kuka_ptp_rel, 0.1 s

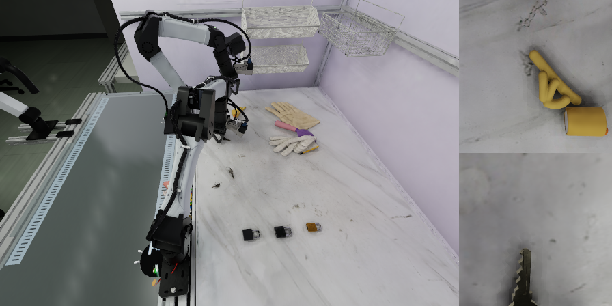R joints 72 145 128 -74 0 92, 152 154 14, -1 -3 -100, -35 -94 4, 45. L joints 18 65 49 -54 4 9, 235 367 122, 32 5 -95, 14 -99 -1, 64. Camera 126 -501 615, 7 68 -73, 99 -10 0

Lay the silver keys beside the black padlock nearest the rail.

R: PTP_REL {A1 0.03, A2 -0.01, A3 -0.08, A4 0.05, A5 0.00, A6 0.03}
R: GRIP(46.1)
L: GRIP(64.3)
